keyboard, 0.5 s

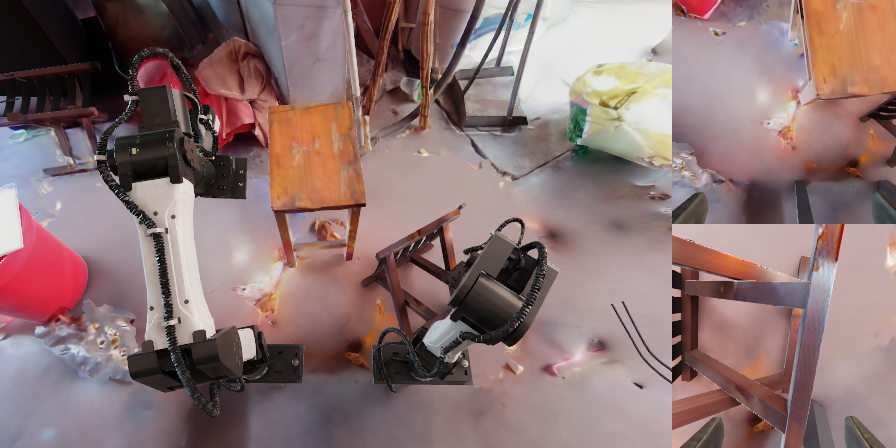R 317 937 285, 9 99 13, 62 5 -78, 70. L -219 578 381, 0 89 45, 100 1 -2, 94. Camera 821, 0 89 45, 100 0 0

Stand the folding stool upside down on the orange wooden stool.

R> d2 f26 s10 k1 e4 x1
